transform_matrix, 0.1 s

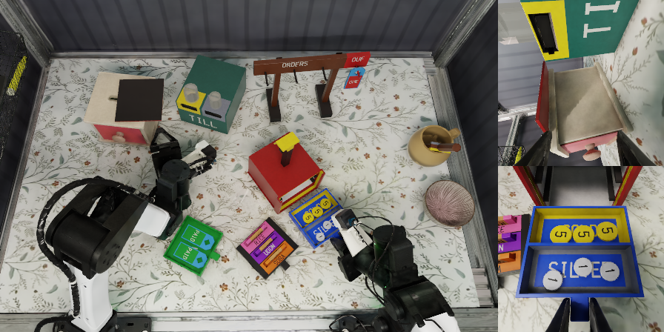R 191 -213 63, 59 39 -71, 55 -84 0, 16. L 441 202 73, 93 30 -20, -21 2 -98, 60. Camera 1 2 928, 40 -1 -92, -1 -100 1
right matrix: 0.597 0.549 0.585 0.191 0.391 -0.836 0.386 -0.213 0.701 -0.002 -0.713 0.063; gripper: 0.016
left matrix: 0.289 -0.213 0.933 0.441 -0.954 0.020 0.300 0.202 -0.082 -0.977 -0.197 0.073; gripper: 0.060

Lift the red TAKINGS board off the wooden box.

right matrix: 0.575 0.555 0.602 0.194 0.388 -0.832 0.397 -0.211 0.721 0.005 -0.693 0.064; gripper: 0.000
left matrix: 0.314 -0.056 0.948 0.452 -0.948 -0.066 0.310 0.203 0.045 -0.996 -0.073 0.118
